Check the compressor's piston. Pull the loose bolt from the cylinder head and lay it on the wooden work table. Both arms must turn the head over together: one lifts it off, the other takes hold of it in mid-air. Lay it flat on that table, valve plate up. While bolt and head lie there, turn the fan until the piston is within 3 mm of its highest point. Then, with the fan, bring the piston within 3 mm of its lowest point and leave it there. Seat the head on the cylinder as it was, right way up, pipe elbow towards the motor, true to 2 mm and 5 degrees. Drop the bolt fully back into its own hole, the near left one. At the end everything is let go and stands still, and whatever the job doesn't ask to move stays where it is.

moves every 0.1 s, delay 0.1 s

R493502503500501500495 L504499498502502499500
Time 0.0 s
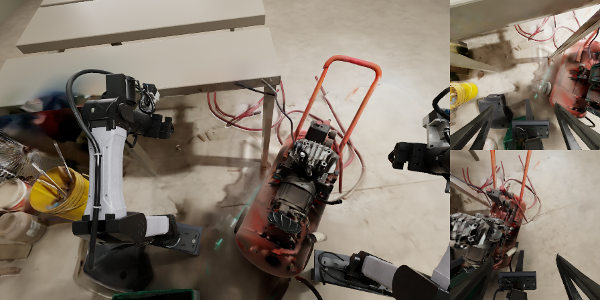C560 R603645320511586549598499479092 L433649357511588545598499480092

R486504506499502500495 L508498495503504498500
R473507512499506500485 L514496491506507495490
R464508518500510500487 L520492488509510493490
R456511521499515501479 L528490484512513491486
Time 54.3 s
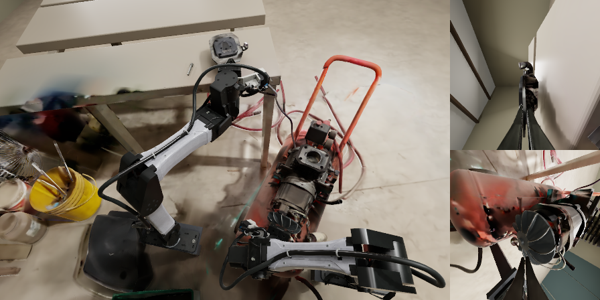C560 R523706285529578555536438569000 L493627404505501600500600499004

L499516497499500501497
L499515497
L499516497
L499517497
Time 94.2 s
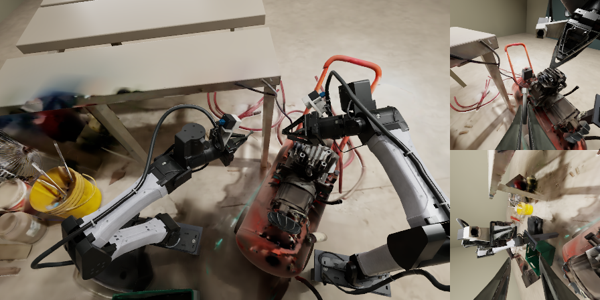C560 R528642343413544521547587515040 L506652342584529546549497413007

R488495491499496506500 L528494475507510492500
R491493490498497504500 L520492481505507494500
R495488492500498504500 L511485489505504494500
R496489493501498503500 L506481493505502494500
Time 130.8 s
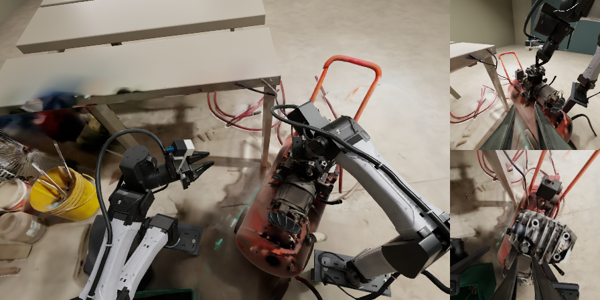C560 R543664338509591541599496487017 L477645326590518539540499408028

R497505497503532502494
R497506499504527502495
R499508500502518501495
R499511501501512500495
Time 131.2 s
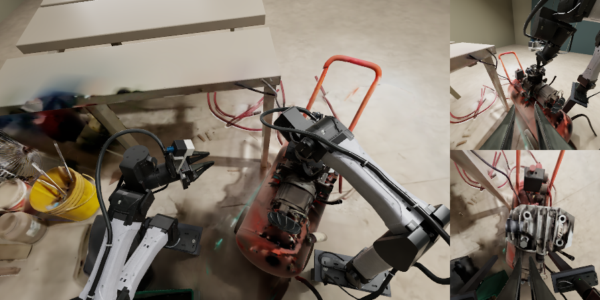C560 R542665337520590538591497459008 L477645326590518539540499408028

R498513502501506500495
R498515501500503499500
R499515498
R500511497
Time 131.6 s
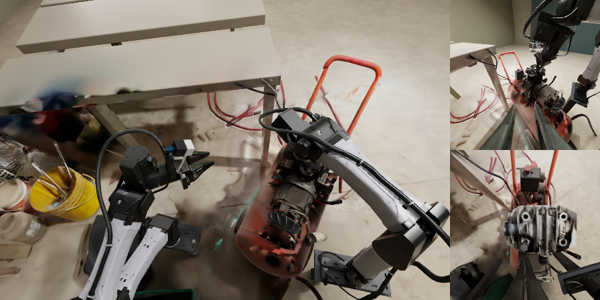C560 R542667338521590539588499453000 L477645326590518539540499408028

R499508498
R499507498
R499507498
R499507498
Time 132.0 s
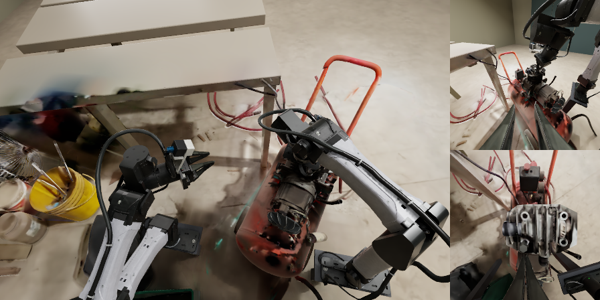C560 R542668338522590538588499453000 L477645326590518539540499408028

R500506499
R500504499
R500502500
hold
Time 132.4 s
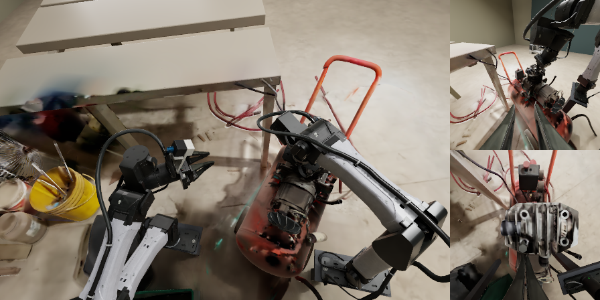C560 R542669337523590538588498452000 L477645326590518539540499408028

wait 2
R499503502
R498504504
R499503505
R500502505
R501500505
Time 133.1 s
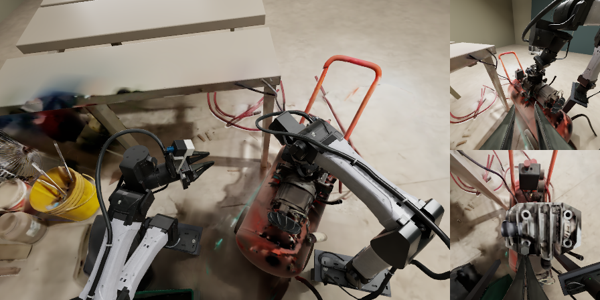C560 R542670338523590537588497452000 L477645326590518539540499408028

R502499505
R503498506
R503498506
R504498506
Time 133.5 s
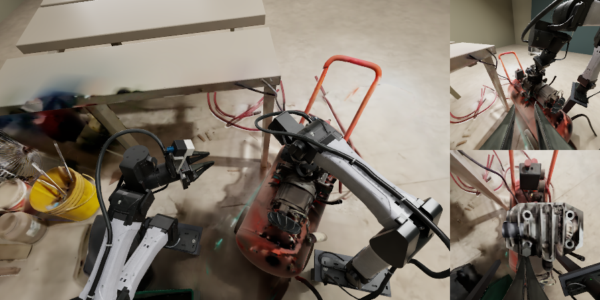C560 R542671338523590537588497452000 L477645326590518539540499408028

R504497507
R503497506
R502497505
R502496505
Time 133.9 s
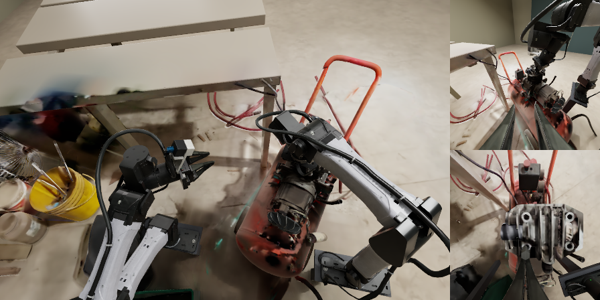C560 R542671339524590537588497452000 L477645326590518539540499408028

R502496505
R502496504
R500496504
R499496503
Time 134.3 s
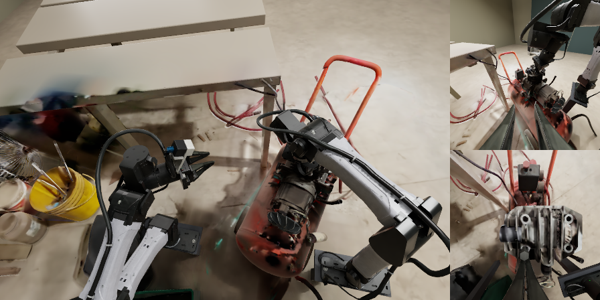C560 R543671339524590537588496452000 L477645326590518539540499408028

R499497502
hold
hold
hold
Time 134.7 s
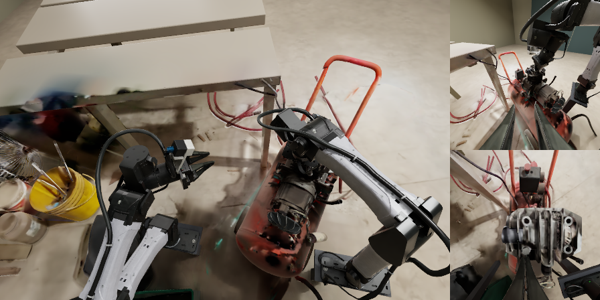C560 R543670340523590537588497453000 L477645326590518539540499408028

hold
hold
R500493500
R500486500
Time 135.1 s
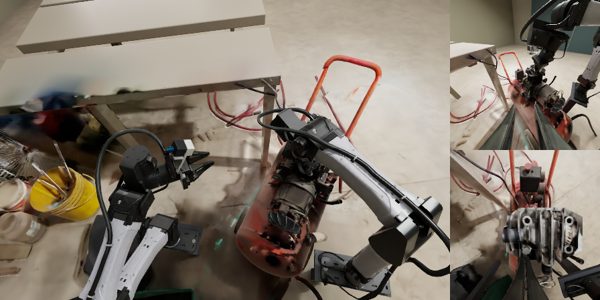C560 R543670340523590538588498453000 L477645326590518539540499408028

R509481501500500500524
R518481502499500500524
R526483503499500499540
R528483502499499499528
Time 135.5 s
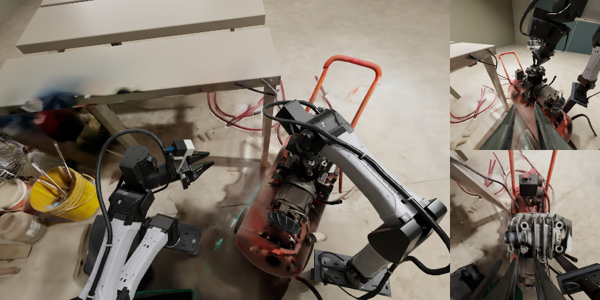C560 R547663342522590538587499451037 L477645326590518539540499408028

R524485500499498499527
R519485498499497500515
R510489496500497500507
R505492495
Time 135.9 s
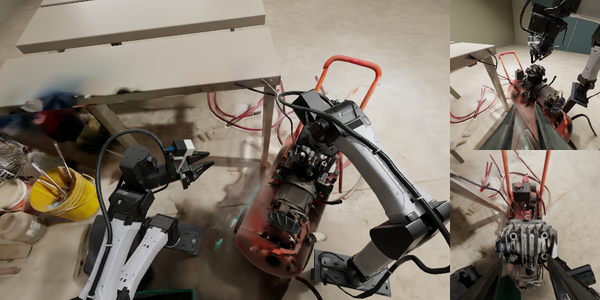C560 R554660344523590537587497451064 L477645326590518539540499408028

R502494494
R502493494
R502494494
R502493494
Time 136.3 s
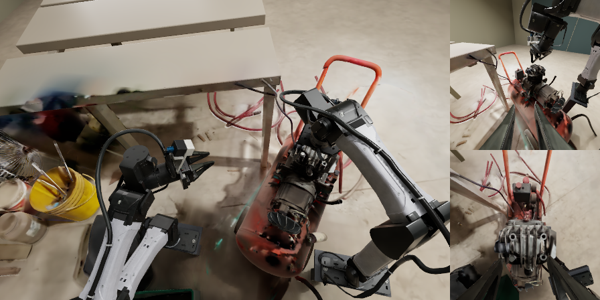C560 R554660344523590537588497453064 L477645326590518539540499408028

R502494494
R501496496
R500499498
hold
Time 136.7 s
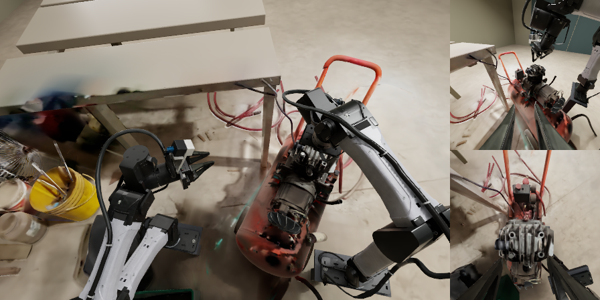C560 R554658343522590538588498453064 L477645326590518539540499408028

hold
hold
hold
hold
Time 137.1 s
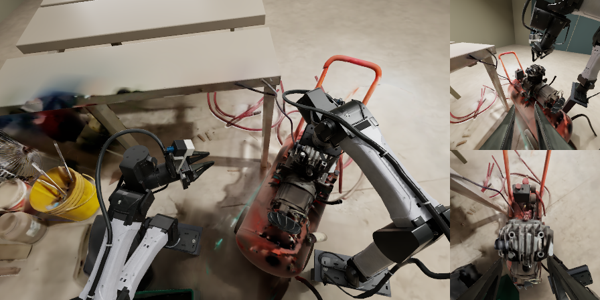C560 R554658343522590538588498453064 L477645326590518539540499408028

hold
hold
hold
hold
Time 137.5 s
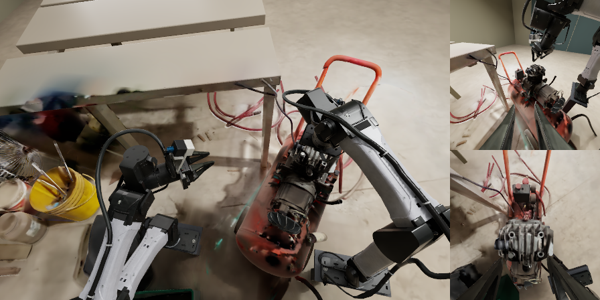C560 R554658343522590538588498453064 L477645326590518539540499408028

hold
hold
hold
hold
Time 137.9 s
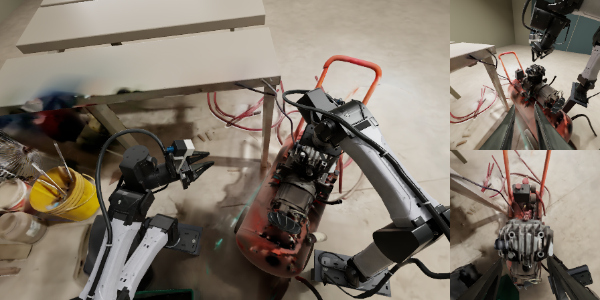C560 R554658343522590538588498453064 L477645326590518539540499408028

done
